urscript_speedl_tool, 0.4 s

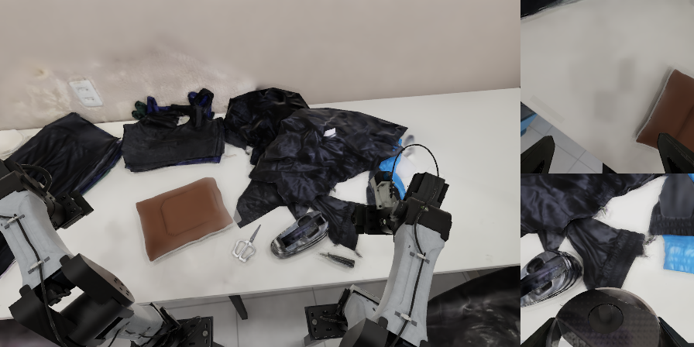R 266 665 315, -12 87 48, 99 11 4, 81. L -494 625 291, -23 95 22, 69 0 72, 89. Camera 837, -2 82 57, 100 3 0

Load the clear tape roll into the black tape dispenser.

speedl(in_tool([0.020, -0.115, 0.019, -0.04, -0.37, -0.37]), a=5) # right
rq_move(144) # right
speedl(in_tool([0.000, 0.000, 0.000, 0.00, 0.00, 0.00]), a=5) # left
rq_move(7) # left
